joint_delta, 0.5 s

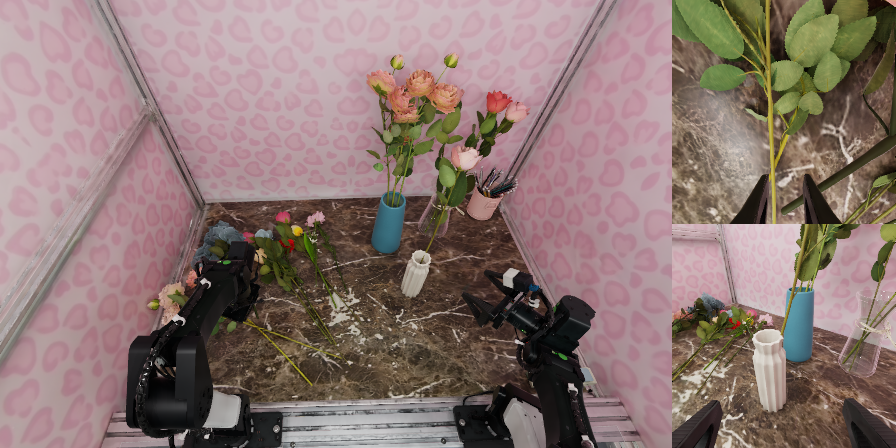R joints -31 43 16 11 -68 -16, 251 -272 205, 78 61 -10, 62 -79 0, 89. L joints -2 84 56 -55 -11 -71, 263 321 85, 12 18 -98, 93 -35 5, 26. Camera -96 71 876, 63 -1 -77, -3 -100 -1

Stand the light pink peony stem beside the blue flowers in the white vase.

R500500500500500500501 L498499499473491499499
